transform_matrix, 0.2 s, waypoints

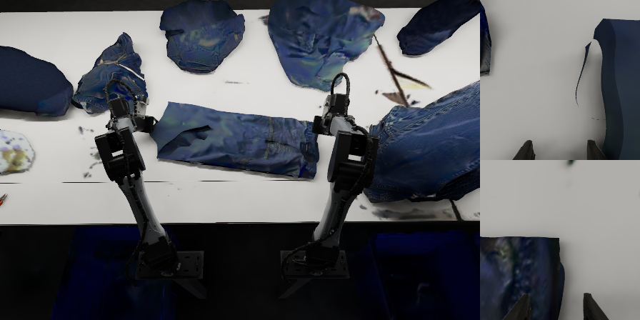R 509 -318 66, 58 -2 -82, -14 -99 -8, 42. L 577 379 27, 68 -25 -69, -25 -96 10, 43. Camera -184 0 952, 52 0 -85, 0 -100 -1
right matrix: 0.804 -0.143 0.577 0.509 -0.163 -0.986 -0.016 -0.318 0.572 -0.082 -0.816 0.066; gripper: 0.042
left matrix: 0.687 -0.254 0.681 0.577 -0.107 -0.962 -0.252 0.379 0.719 0.100 -0.688 0.027; gripper: 0.043

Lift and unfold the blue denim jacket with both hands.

right matrix: 0.804 -0.144 0.577 0.509 -0.165 -0.986 -0.016 -0.318 0.572 -0.082 -0.816 0.066
left matrix: 0.703 -0.247 0.667 0.571 -0.104 -0.963 -0.248 0.378 0.703 0.105 -0.703 0.008; gripper: 0.042
